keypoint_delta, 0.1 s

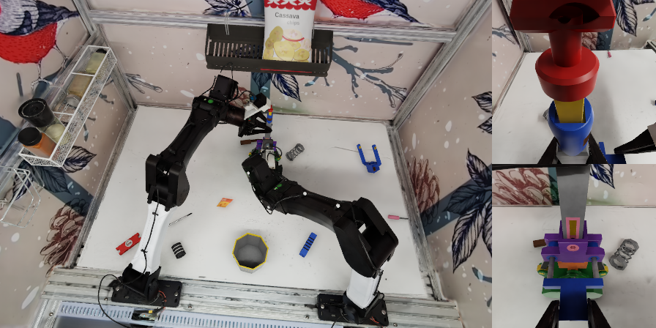R 77 797 503, 7 51 86, 100 -1 -8, 23. L 80 704 577, 92 38 -8, -9 1 -100, 18. Camera 935, 1 85 53, 100 -1 0

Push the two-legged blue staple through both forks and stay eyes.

R501499510522500499476500503 L502500499500500510498500484
